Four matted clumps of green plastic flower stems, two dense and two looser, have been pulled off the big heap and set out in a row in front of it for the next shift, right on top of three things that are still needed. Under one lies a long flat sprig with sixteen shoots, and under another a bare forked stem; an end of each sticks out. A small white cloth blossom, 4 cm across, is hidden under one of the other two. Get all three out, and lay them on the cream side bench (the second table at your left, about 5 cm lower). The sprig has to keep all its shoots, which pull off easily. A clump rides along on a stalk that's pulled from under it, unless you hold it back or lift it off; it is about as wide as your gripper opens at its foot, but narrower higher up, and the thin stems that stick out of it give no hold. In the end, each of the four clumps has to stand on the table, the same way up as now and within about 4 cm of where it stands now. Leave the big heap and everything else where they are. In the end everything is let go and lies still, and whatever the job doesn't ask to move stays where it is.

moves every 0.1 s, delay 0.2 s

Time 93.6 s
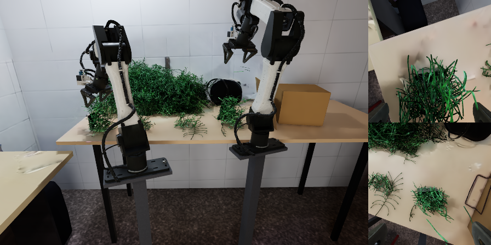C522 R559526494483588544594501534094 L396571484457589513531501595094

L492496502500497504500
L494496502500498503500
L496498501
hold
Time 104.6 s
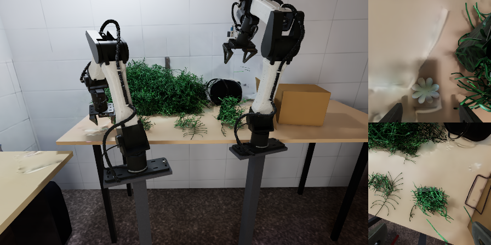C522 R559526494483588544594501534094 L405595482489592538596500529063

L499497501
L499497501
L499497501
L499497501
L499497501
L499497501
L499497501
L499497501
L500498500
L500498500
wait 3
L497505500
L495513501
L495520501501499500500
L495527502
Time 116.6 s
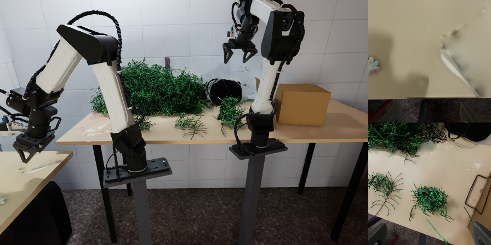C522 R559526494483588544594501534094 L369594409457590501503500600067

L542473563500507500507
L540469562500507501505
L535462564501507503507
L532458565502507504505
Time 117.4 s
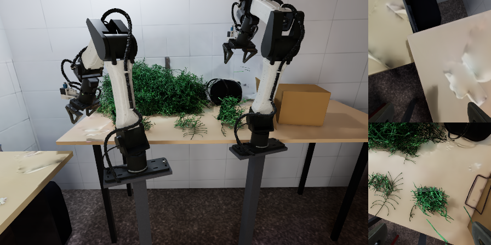C522 R559526494483588544594501534094 L393577459455588517532498595083

L537486560496506499506
L536486561496506500500
L535490557496505501500
L533494553496504501500
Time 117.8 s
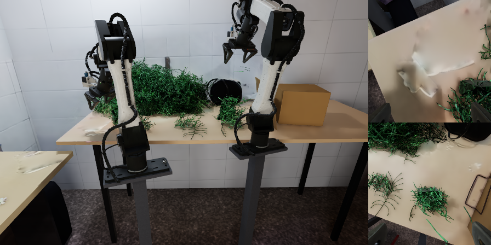C522 R559526494483588544594501534094 L404572483457587523543498590090

L526499537496501500500
L519500524496500500500
L511499506495498500500
L506497497496498501500
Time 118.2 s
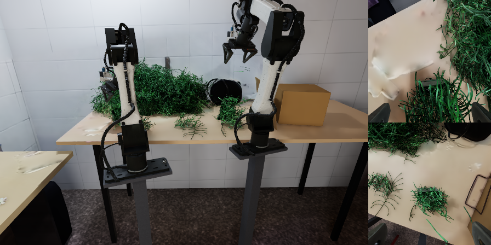C522 R559526494483588544594501534094 L414571504458587526550498587091

L504496493496498501500
L504496493497499501500
L504496494
L504496495
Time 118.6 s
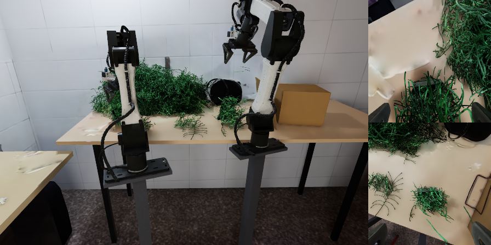C522 R559526494483588544594501534094 L415572505458587524549499587091

L504496496
L503495498
L501495499
L500495500
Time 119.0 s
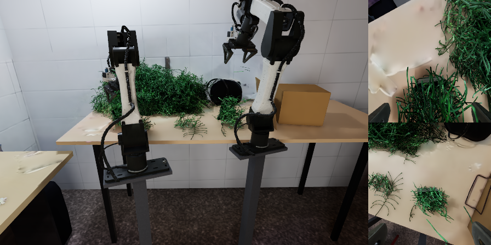C522 R559526494483588544594501534094 L416572504457588522549502587091

L499496500
L499496501
L500496501
L499497501
hold
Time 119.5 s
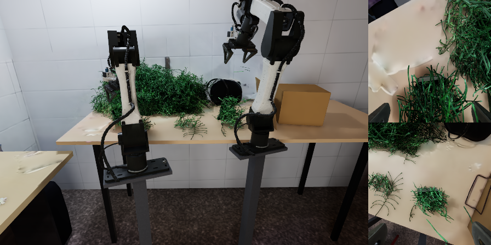C522 R559526494483588544594501534094 L416571504457588521548502587091

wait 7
L500504504
L501510508
L500518509
L500526509501499500500
L500535508
L502544504
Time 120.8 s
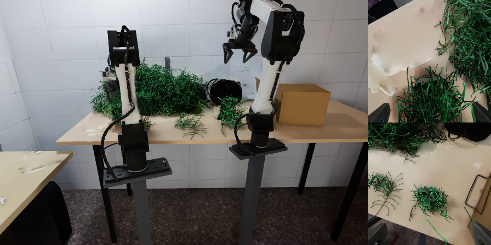C522 R559526494483588544594501534094 L415571505457587523548501587091

L502549501497499499500
L502549502497499499500
L502546502
L503543501
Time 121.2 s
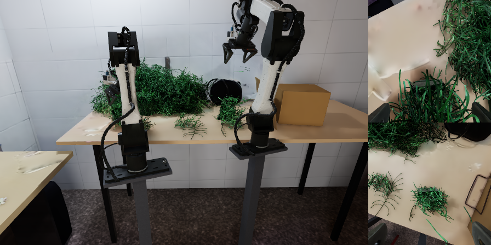C522 R559526494483588544594501534094 L415577505456587524548500588091

L503539499
L504536498
L504531498
L504528498
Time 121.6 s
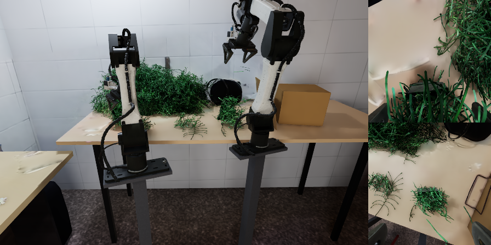C522 R559526494483588544594501534094 L415583506456587524547500588091

L503525499
L503524498497500499500
L503525497496500499495
L504524496496500499495
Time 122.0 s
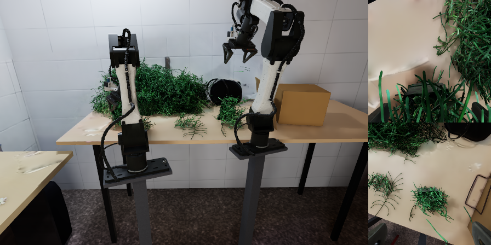C522 R559526494483588544594501534094 L415584506456586525547499588091

L503522496496500499490
L503515498497500499490
L501508499499500500490
L501508499499500500490
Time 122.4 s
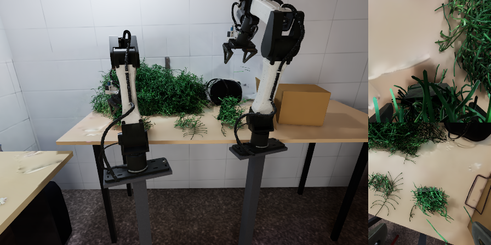C522 R559526494483588544594501534094 L416588505457587523547501588083

L501498499499500499490
L501488499499500499490
L501479499499500499490
L501470499499500499495
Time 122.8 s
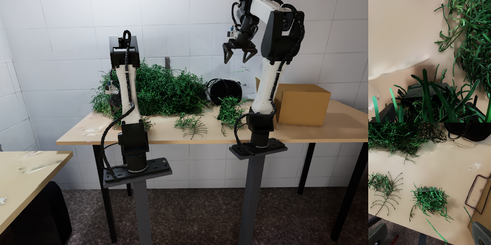C522 R559526494483588544594501534094 L416588505456587523547501588077

L501472500500500500495
L501479499500500500495
L501485497499500500505
L501485498
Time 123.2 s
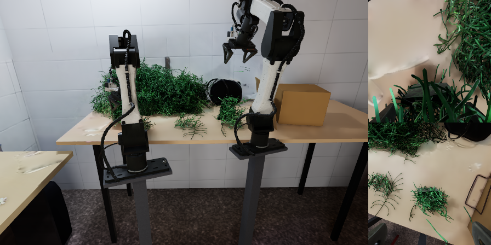C522 R559526494483588544594501534094 L416585506457587522547501588077

L500484499
L500484501
L499485501
L500488500
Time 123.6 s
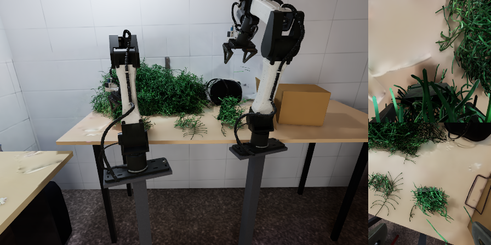C522 R559526494483588544594501534094 L416584505457588520547503588077

L500492499
L500492499
L499492501
L499492501
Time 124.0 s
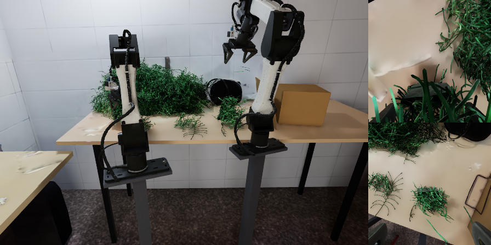C522 R559526494483588544594501534094 L416583505457588520547503588077

L499492502
L499493502
L500495501
L500497501
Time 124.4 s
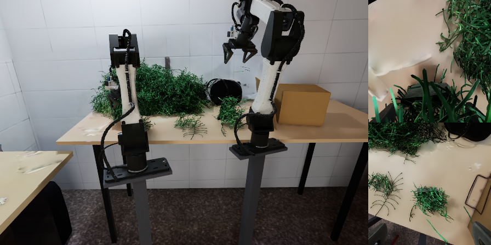C522 R559526494483588544594501534094 L416582505457588520547503588077

hold
hold
hold
L493499495
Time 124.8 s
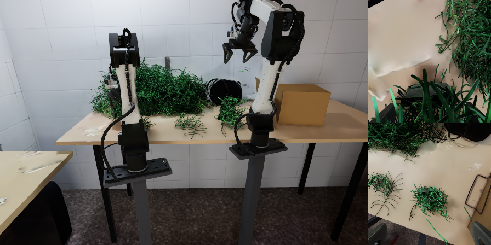C522 R559526494483588544594501534094 L416581505457588521547502588077

L485497489500499500500
L470495477500496500500
L458495466500494499500
L449502458499493499500
L449508458499493498500
L460518467499496498500
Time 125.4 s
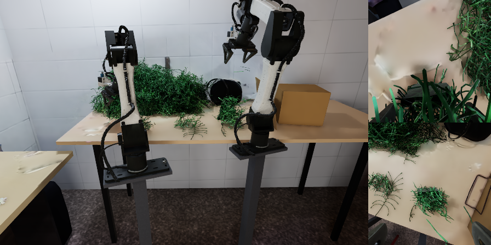C522 R559526494483588544594501534094 L408576499454587520542501591077

L469525474499499497500
L482529485500501497500
L489530493501502498500
L495527499502502498500
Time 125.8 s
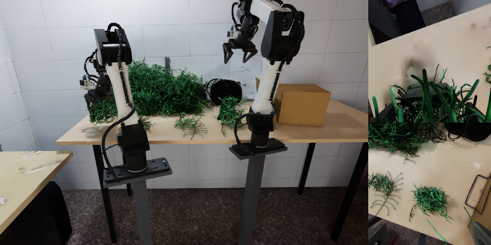C522 R559526494483588544594501534094 L394579487452587514534503594077

L498527501502503498500
L498525501501502498500
L498525500500502497500
L498522499500502497500
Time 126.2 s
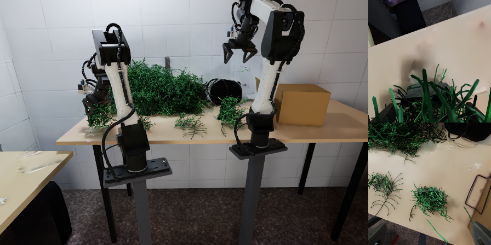C522 R559526494483588544594501534094 L392583486452586515534502594077

L499522498499502496500
R493506499500498500500 L500523497498502496500
R486513498500496500500 L500523496498502496500
R471527495500489499500 L500522496498502496518
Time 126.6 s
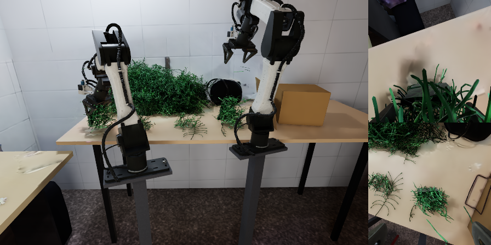C522 R559526494483588544594501534094 L392583487451586517534501594077

R459535494501484499500 L500522496498502496518
R449542494503477500500 L500520496498501496511
R445545496504473500500 L501517498498501497500
R442547498505468501500 L502514499498501498500
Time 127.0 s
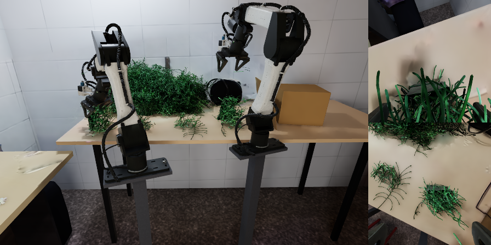C522 R549537490478591536588503547094 L392585486452586517535501594093

R439546499506464501500 L502511499
R437548499505462502500 L501500499
R435553497503461502500 L500490500
R438552495503465503500 L500480500
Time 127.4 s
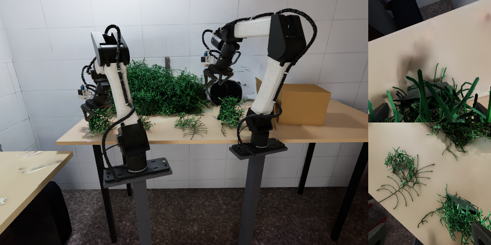C522 R533554487470592526568501573094 L392589486454588516536501593094

R441549495503469504500 L500470500
R452536496503477504500 L499453501
R462527498503484504500 L499439501
R476514499503491504500 L500438498
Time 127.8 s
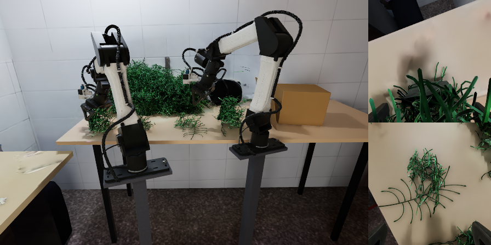C522 R516571484465593514540501592094 L392587486455588515536502593094

R486508499502494504500 L503442494
R492505498500496503500 L505457490
R495505497499497502500 L505466490
R496505496498497501500 L504472491
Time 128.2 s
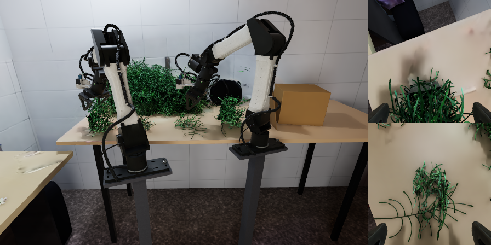C522 R509575485461591514532499595094 L391576488455588516536501593094

R497506495498497501500 L503472494
R497506496 L502471496503499502500
R498504496 L501471497503499502500
R498502498 L500473498504499502500
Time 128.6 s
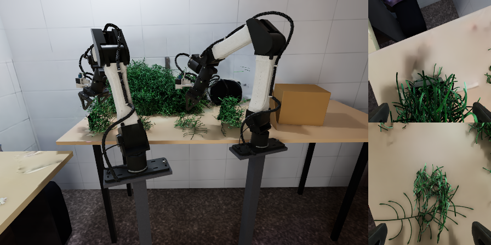C522 R508576485460591513531499595094 L392575487456589513536504593094

L500481499503499502500
L500493498
L500502499
L500505499
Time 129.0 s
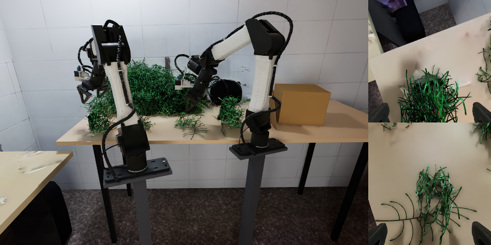C522 R508576484459591512529500596094 L392567487454587517536501593094

L499505500
L499504501
L499504501
L499504501
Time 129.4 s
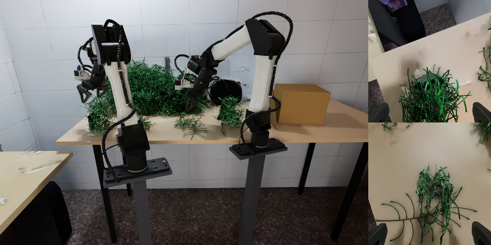C522 R508576484459591512529500596094 L392567486454587516536501593094

L499504501
L499504501
L499504501
L499504501
L499504501
L499504501
L499504501
L499503501
L499502500
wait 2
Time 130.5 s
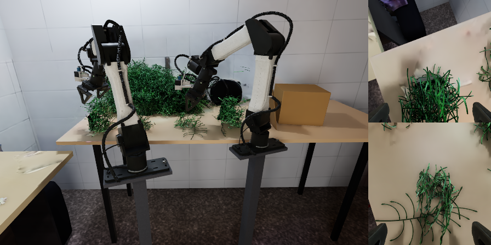C522 R508576484459591512529500596094 L392567486455588516535501594094

hold
R499505502
R498511503
R496521506 L504496499
R494528508 L509492498
R493530509 L520487494500502500500
R492529510503501502500 L529481490
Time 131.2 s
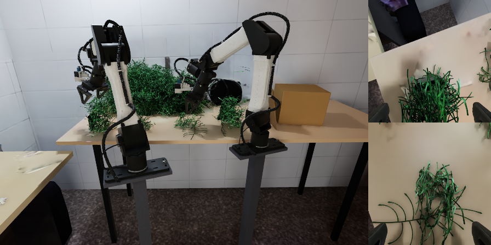C522 R508582484461592510529502596094 L392567486454588516535501594094

R492522511504501502500 L547479485499508499496
R492517511504501503500 L559475482500512499500
R493512510504501503500 L566480478500517499492
R495511509504501502500 L567487478499520499494
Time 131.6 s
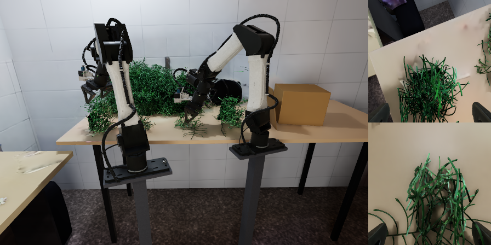C522 R507592485462592509529503596094 L399566485455588517538502592092

R496509508503501502500 L566497480498523499491
R497508507503501501500 L565503485499526498494
R497504506 L565506487500528498490
R498501505 L565507488501530497493
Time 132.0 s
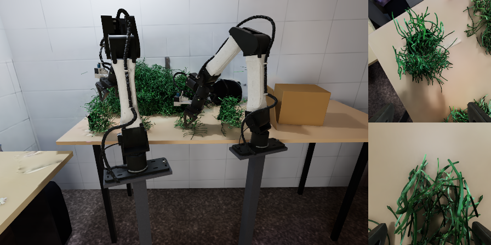C522 R506597486461591510529502596094 L418564478458588522554505584081

R498499505502501501495 L565507489502532497490
R499498504502501501495 L564508489502533497492
R500499504502501500490 L564510489502533497490
R500499503501501500490 L565511488502534497492
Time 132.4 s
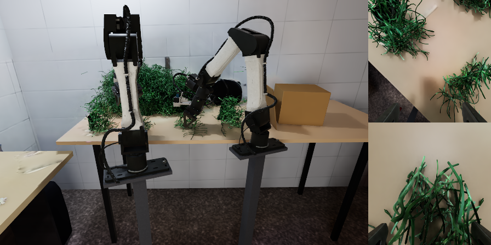C522 R506597486460591511529501596091 L437568473467589530575506566068

R500499504501501500490 L565511488502534496490
R500499503501501500490 L565511487501533496491
R500499503501501500490 L565511487501533496490
R501500503501501500490 L565513485501532496492
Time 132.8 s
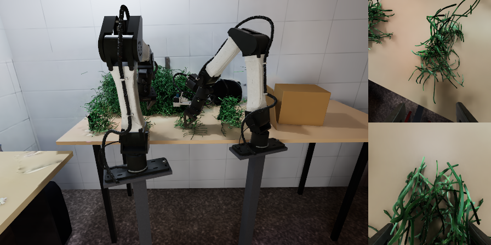C522 R505597486460591511529501596077 L456574468478590537592506539055

R501490502501501500490 L565514484501531495490
R501481502500501500490 L564513483501529495492
R504463508500501500490 L564514485501527495491
R507446515500500500490 L564515485501526495494
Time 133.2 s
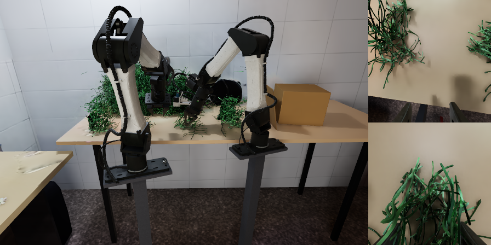C522 R505597487460591512529500596063 L475580464491591540599506509041

R513438530501500501495 L560518487500522495494
R524442539500500500495 L556523488499519496500
R527458530498498499495 L547524491498514496500
R522471515495496499505 L540523493498510496500
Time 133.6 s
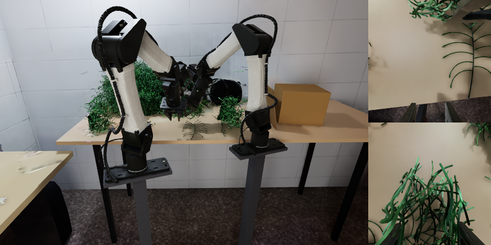C522 R506584495460590516532497595061 L494584460503591542599504484032

R512488498493494498500 L530519497499506496500
R507497491492494499500 L525517498499503496500
R504499490494496500500 L519514500500502496500
R502496492495497501500 L516512501500501496500
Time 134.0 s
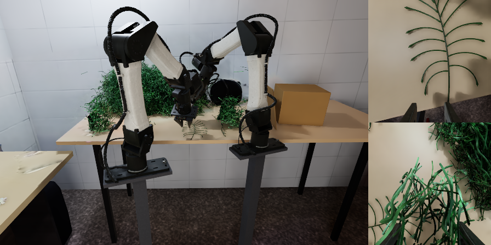C522 R512575504461590518532495594061 L504591459507592540596504473031

R502495494496498501500 L511508500500501497500
R501495495496498501500 L508505497
R501495497497498501500 L506502496
R500496498 L505501495
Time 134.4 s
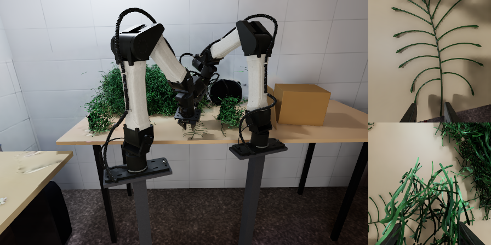C522 R512576502461591515531497595061 L508595461508591540596503474031

L504501494
L504502494
L504502494
L502502495
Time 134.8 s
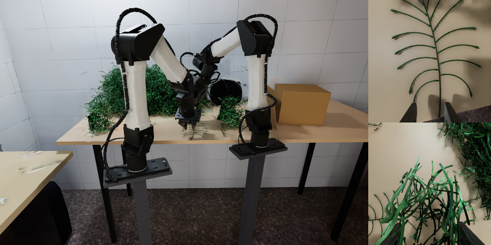C522 R512575502460591513529500596061 L508595461509591540596502474031

L501501496
L501500497
L501499498
hold
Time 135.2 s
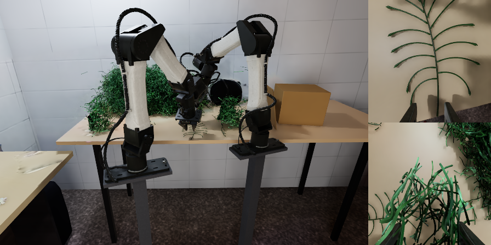C522 R512575502460591512529500596061 L509595460509591540596502473031

hold
hold
hold
hold
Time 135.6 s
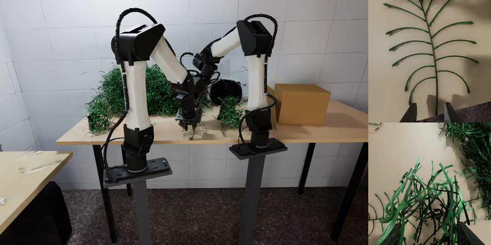C522 R512575502460591512529500596061 L509595459510592539596501472031

L504504501
L508511501500498500500
L508518501
L505525501
L500526502
L499521503
L500513504
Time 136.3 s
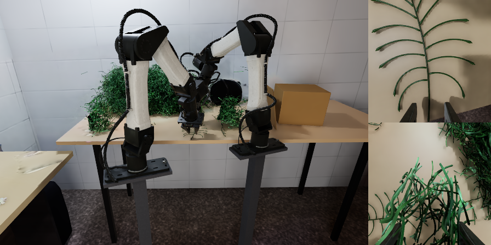C522 R512575502460591512529500596061 L511599459511592538596500473031

L500509504
L499507503501499501495
L498508502500499502495
L498508501500499502490
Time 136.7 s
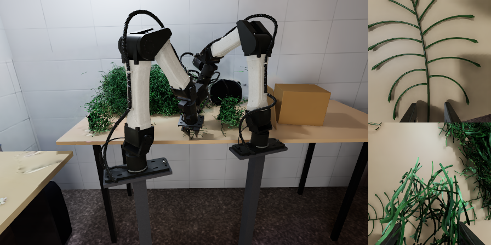C522 R512575502460591512529500596061 L512602459512591539596499473030

L498508501500499502490
L497506501500499502490
L497505500500499502491
L496505499499499502493
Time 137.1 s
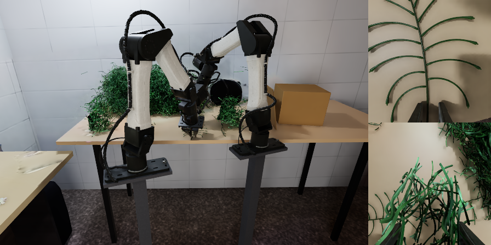C522 R512575502460591512529500596061 L512602460512591540596499474017

L497505498499499502495
L497505497498500502495
L497505497
L498505497
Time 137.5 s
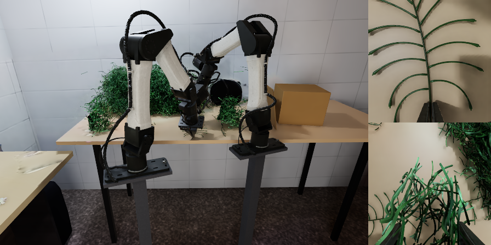C522 R512575502460591512529500596061 L512602460511591541597500475004

L498505497
L498505497
L498497497498500502505
L498490497
L498480497
L498471498
L499467499
L501464501
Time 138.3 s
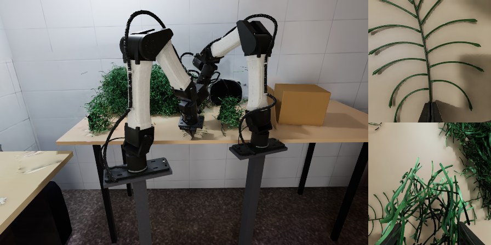C522 R512575502460591512529500596061 L511602460509592539597501475003

L503469504502500498500
L503474504503500497500
L503478505503500497500
L504478505504500497500
